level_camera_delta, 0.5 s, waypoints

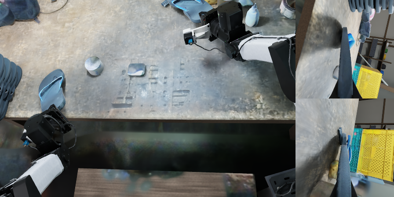R 45 746 641, -44 34 83, -14 -94 31, 11. L -483 748 330, -37 41 83, -22 -91 35, 12. Camera 1031, -18 90 41, 98 20 0

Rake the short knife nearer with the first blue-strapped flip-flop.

R468535553486499494489 L513579485500502500521
